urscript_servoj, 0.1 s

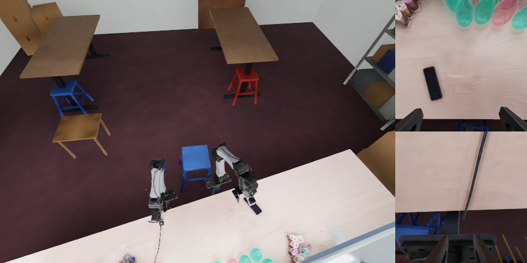R joints -19 61 37 -71 1 -16, 111 -266 63, -10 2 -100, -5 -100 -1, 32. L joints 12 77 99 -83 6 10, 281 277 310, 48 1 -88, 2 -100 0, 92. Camera 587 -136 1597, -56 18 -81, 31 95 0
servoj([-0.3321, 1.0630, 0.6456, -1.2384, 0.0234, -0.2738]) # right
rq_move(165) # right
servoj([0.2164, 1.3448, 1.7322, -1.4550, 0.1064, 0.1747]) # left
rq_move(0) # left

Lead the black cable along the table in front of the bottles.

servoj([-0.3426, 1.0517, 0.6389, -1.2658, 0.0384, -0.2889]) # right
rq_move(167) # right
